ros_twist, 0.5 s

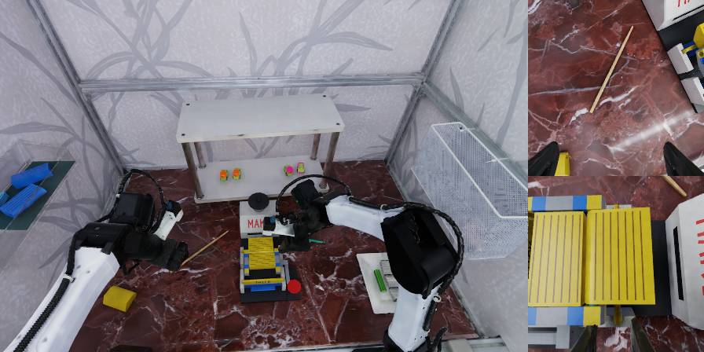R 310 -56 77, -1 55 -83, 100 -2 -2, 25. L 253 247 186, 41 -19 -89, -42 -91 0, 87. Camera -116 22 828, 70 -4 -72, -6 -100 0

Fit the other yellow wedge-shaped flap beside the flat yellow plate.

right_twist: {linear: {x: -0.003, y: -0.026, z: -0.001}, angular: {x: -0.02, y: 0.00, z: 0.03}}
right_gripper: {position: 0.026}
left_twist: {linear: {x: 0.000, y: 0.000, z: 0.000}, angular: {x: 0.00, y: 0.00, z: 0.00}}
left_gripper: {position: 0.088}
